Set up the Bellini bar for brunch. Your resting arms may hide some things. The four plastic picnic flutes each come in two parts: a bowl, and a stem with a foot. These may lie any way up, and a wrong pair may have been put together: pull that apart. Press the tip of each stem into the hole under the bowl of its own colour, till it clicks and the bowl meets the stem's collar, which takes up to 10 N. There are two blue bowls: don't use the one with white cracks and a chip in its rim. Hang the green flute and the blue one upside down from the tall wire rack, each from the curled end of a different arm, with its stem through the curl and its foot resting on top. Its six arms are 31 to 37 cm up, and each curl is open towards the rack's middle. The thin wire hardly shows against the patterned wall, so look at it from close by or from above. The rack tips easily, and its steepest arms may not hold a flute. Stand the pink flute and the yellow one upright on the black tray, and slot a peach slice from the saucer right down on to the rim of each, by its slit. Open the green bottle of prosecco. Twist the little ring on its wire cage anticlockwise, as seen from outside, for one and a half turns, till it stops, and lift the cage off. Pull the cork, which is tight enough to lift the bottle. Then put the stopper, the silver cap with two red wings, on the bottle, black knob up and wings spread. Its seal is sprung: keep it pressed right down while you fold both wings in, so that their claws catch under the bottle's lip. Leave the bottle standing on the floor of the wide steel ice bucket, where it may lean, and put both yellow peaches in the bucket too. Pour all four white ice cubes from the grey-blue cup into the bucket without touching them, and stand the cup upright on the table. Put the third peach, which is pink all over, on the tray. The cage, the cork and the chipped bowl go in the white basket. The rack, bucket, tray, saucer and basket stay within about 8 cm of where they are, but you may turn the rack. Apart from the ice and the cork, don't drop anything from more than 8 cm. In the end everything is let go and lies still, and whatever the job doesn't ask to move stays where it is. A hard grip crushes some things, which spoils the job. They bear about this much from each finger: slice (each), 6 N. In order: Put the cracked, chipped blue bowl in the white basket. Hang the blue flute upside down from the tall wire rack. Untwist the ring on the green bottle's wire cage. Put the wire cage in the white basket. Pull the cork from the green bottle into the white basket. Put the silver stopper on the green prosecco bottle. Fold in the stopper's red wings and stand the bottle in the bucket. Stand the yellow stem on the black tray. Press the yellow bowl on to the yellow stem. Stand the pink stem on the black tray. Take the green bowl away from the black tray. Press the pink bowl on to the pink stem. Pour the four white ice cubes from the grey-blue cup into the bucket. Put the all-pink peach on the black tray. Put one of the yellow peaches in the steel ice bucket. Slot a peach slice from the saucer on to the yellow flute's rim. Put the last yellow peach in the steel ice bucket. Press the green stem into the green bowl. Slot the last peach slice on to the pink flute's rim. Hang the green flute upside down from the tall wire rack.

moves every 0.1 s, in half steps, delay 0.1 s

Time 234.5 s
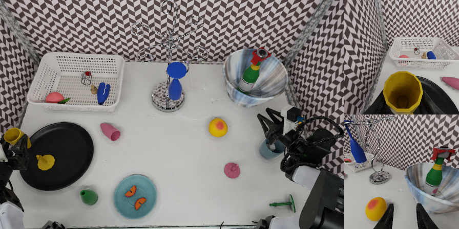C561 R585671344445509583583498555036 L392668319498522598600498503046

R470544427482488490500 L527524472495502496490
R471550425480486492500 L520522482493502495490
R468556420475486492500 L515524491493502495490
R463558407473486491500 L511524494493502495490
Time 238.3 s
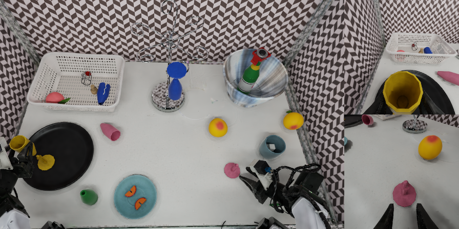C561 R571699303440551561570497571036 L396670315499524597600497502046

R486502488494498508500
R486502488494498508500
R486502488497498507500
R488500488497498507500
R488500488497498507500
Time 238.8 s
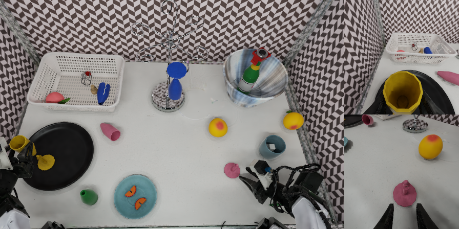C561 R571700303439551561570498571036 L396670315499524597600497502046

R488500488497498507500
R486500488497498507500
R486500488497498507500
R487500490497500507500
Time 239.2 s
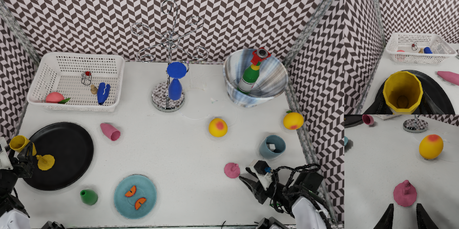C561 R571700303439551561570498571036 L396670315499524597600497502046

R487500490497500507500
R487500490497500507500
R487500490497500507500
R487500490497500507500
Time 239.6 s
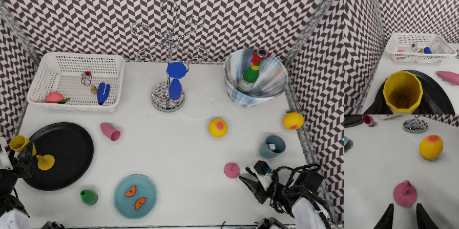C561 R571700303439551561570497571036 L396670315499524597600497502046

R487500490497500507500
R489502491497500507500
R487502490494500508500
R487502490494500508500
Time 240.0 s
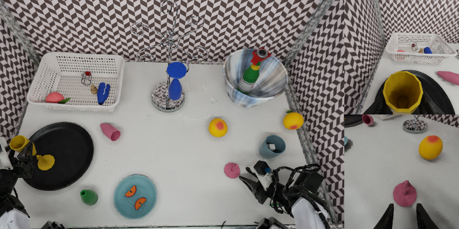C561 R571699303440551561570497571036 L396670315499524597600497502046

R487502490494500508500
R482512506497500507500
R476522522497500507500
R474528532
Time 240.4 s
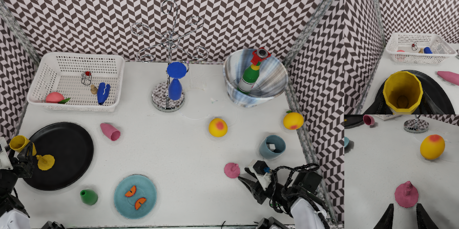C561 R568701302437551559568500573036 L396670315499524597600497502046

R486524544
R492520546503508499500
R492516546505508498500
R496508535505508498500
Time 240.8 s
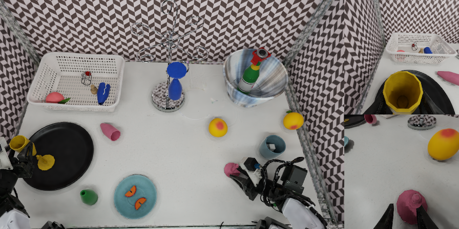C561 R563706306435552556567504574036 L396670315499524597600497502046

R506498528507508499500
R509494519507508499464
R507496509503504499464
R503500503501504498486
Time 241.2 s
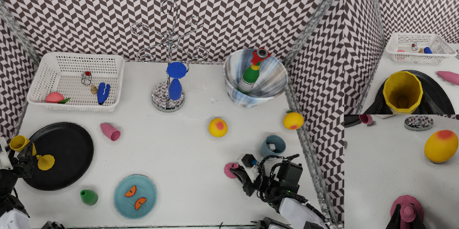C561 R564706310437551559569501572007 L396670315499524597600497502046

R502500501500502500493
R502500501500502500493
R502502501500502500493
R502478501
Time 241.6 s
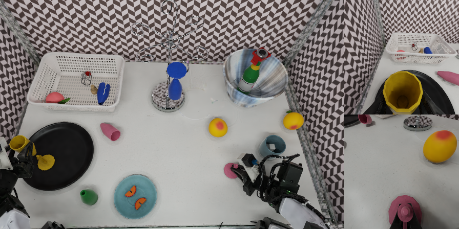C561 R564706310437551559569501572008 L396670315499524597600497502046

R502456501
R501434503
R503426503
R500454496495500502493
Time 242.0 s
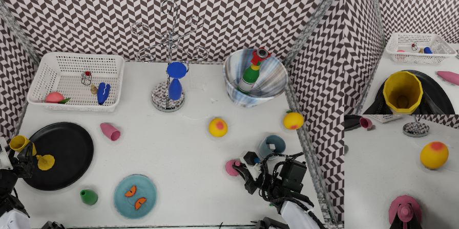C561 R564697311438549562570497572008 L396670315499524597600497502046

R498484490490500502493
R496500490490500502493
R500498496
R502494501
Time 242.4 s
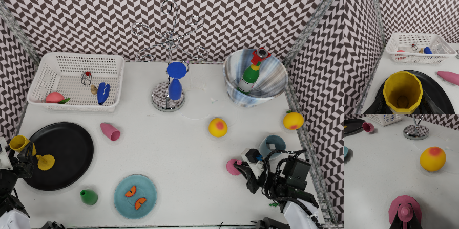C561 R564696309438551559570502572008 L396670315499524597600497502046

R503492503
R504490506
R504490506
R504490506
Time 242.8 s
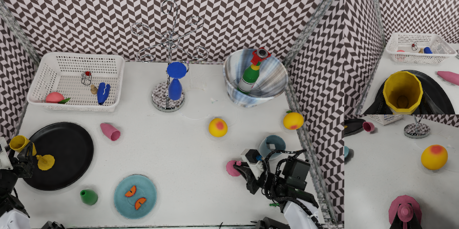C561 R564696309438552559570503572008 L396670315499524597600497502046

R504490506
R503490508
R503490508
R503490508
R475486509
R444482509
R422480511
R449490513501510503493
R457494521498518504493
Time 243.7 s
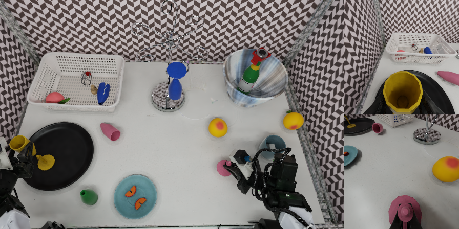C561 R551693308433551554563499578008 L396670315499524597600497502046

R452492526498520504493
R430484523501514503493
R452482526504518502493
R458480534506522502493
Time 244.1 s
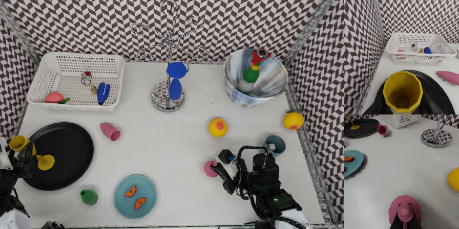C561 R540694307434554552562502578008 L396670315499524597600497502046

R447470539509522504493
R427460539511516505493
R446454542512516507493
R445444549516518509493
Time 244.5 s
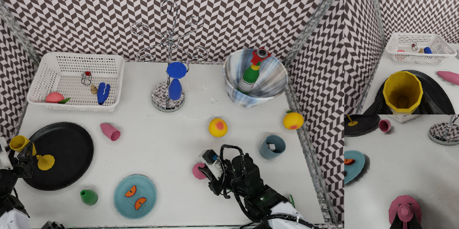C561 R530696307437559551564502577008 L396670315499524597600497502046

R436442545517518511493
R416444541515512511493
R436448539515512511493
R437446541514512512493
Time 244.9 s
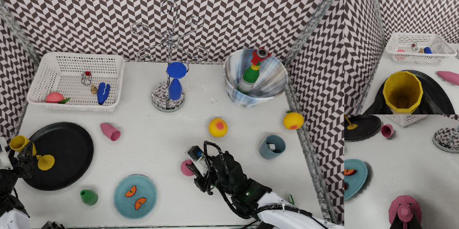C561 R520694309438558553565501576008 L396670315499524597600497502046

R430446538514508512493
R410448534511504511493
R430452532511504511493
R431452530510500513493
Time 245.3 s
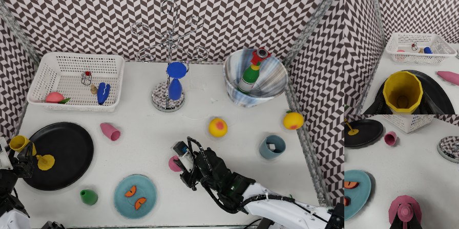C561 R509691312438558553564500577008 L396670315499524597600497502046

R425456529510496513493
R406458528509490510493
R424460522509492510493
R424458522508492512493
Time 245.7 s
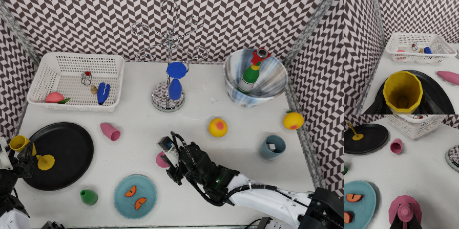C561 R498689315435557550561500579008 L396670315499524597600497502046

R420462521506488511493
R402464522507484509493
R423470513505486509493
R424474510506486507493
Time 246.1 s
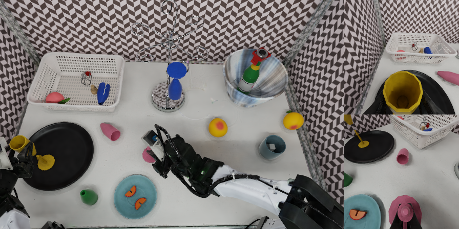C561 R486686318431555547557501582008 L396670315499524597600497502046

R422478511505486504493
R404478517505484504493
R426480512505486504493
R429484509505490504493
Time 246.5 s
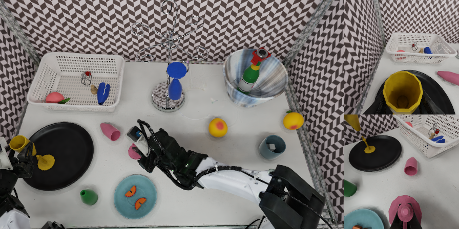C561 R474684320428554542551501586008 L396670315499524597600497502046

R424488510503494503493
R405488515503496503493
R426490512
R431494515
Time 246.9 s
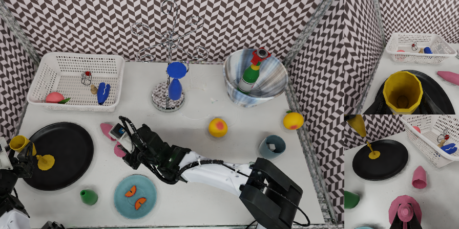C561 R462684321426554539547501588008 L396670315499524597600497502046

R430496518
R412496524503504503493
R432496517503504503493
R434502518501506503493
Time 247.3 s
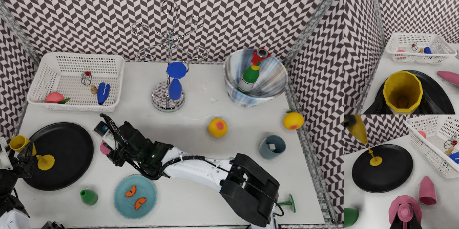C561 R450684323425554539546501589008 L396670315499524597600497502046

R431504521501506503493
R413504527503506503493
R434508518
R437514515
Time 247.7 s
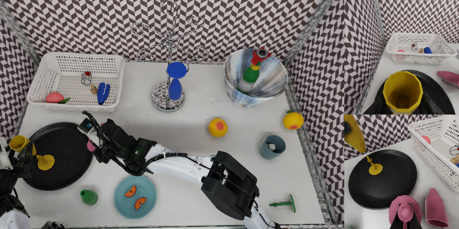C561 R439686326425553539547501588008 L396670315499524597600497502046

R432518517
R415516523501506503493
R437518517
R443532513
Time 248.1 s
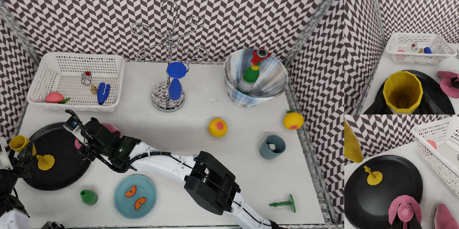C561 R427688328425553540547501588008 L396670315499524597600497502046

R444540516
R433538520
R447540513
R470548505
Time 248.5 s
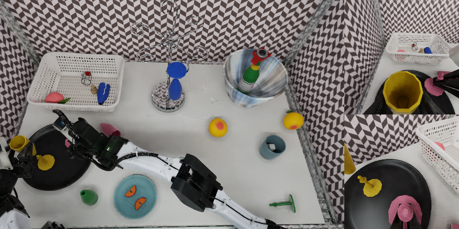C561 R418693331425553540547501588008 L396670315499524597600497502046

R486546503
R491540505
R491528507
R491522507504504506493
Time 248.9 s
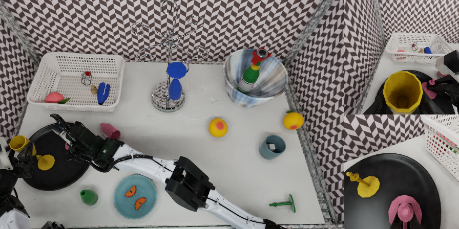C561 R418700330427556539547500588008 L396670315499524597600497502046

R491518507504504506493
R489520506503504508493
R491526505504504506493
R493534506502504505493
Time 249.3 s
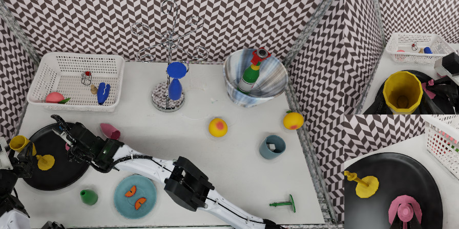C561 R417700330426555539547501588008 L396670315499524597600497502046

R494538504
R494532504
R494522504503504503493
R493516506502504505493
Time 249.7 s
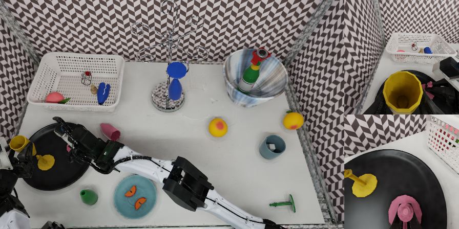C561 R417703330427555539547501588008 L396670315499524597600497502046

R493512506504504506493
R493512506504504506493
R494514504503504503493
R494512504
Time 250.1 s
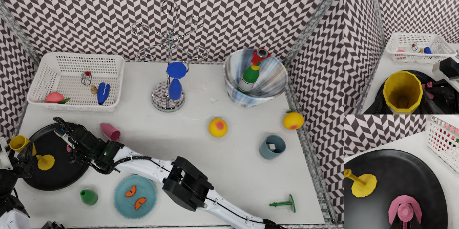C561 R417703330426555539547501588008 L396670315499524597600497502046

R494512504
R494512504
R494512504
R494512504
R494512504
R494512504
R494514504
R492514503
R493506501
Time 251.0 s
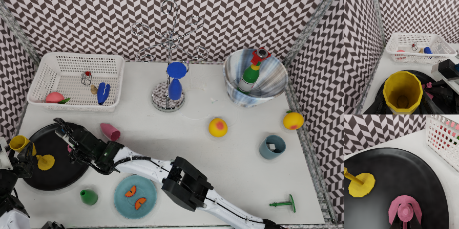C561 R417705331427554541548500588008 L396670315499524597600497502046

R495504502
R496504500
R496504500
R497504501501500503523
R497504501501500503523
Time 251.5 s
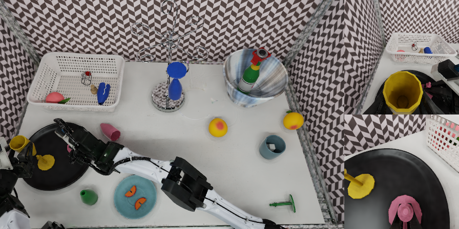C561 R417705331426554541548500587012 L396670315499524597600497502046

R497504501501500503518
hold
R498504499
R498504499
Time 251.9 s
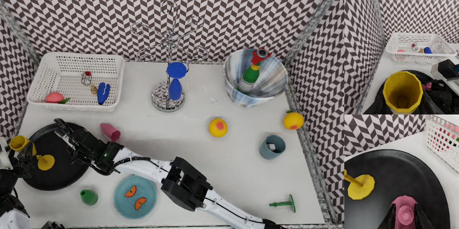C561 R416705331426553541549500587029 L396670315499524597600497502046

R515490491
R531474483
R548456474502498505500
R551414471505496515500
